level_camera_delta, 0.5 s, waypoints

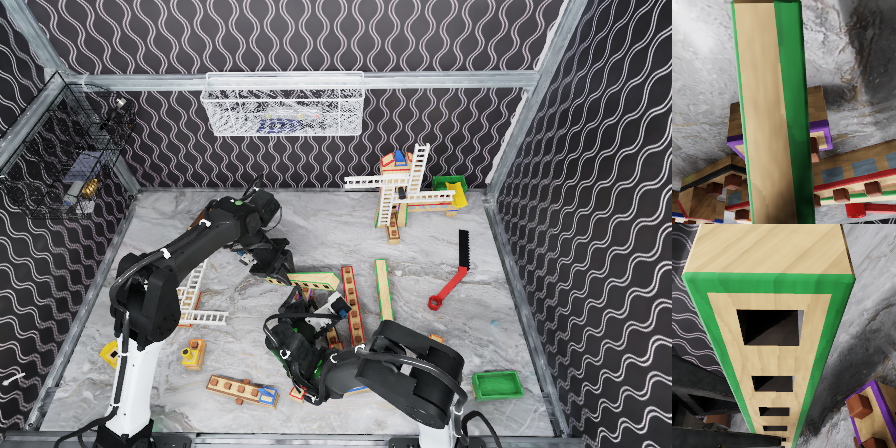R -85 801 411, -4 23 97, 50 85 -18, 57. L -125 816 474, 49 85 -17, 40 -5 91, 22. Camera 914, -1 79 62, 100 1 0

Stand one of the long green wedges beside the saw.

R496497504501500501501 L500500500500500500478
